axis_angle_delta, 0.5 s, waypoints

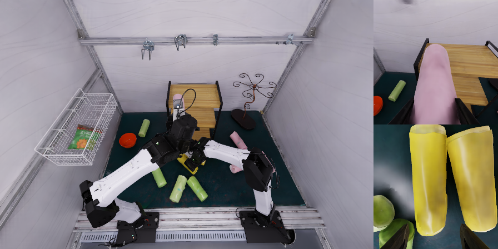R 266 20 75, 12 11 -99, 69 -73 0, 64. L 322 90 431, 98 6 -18, 6 -100 1, 45. Camera -133 60 892, 65 0 -76, -1 -100 -1

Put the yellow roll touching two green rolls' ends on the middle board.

right position: 0.2 1.2 -5.3; rotation: 0.23 0.03 0.97 0.6; gripper: 6.4
left position: 6.9 0.4 0.1; rotation: 0.11 -0.95 -0.30 4.1; gripper: 0.0
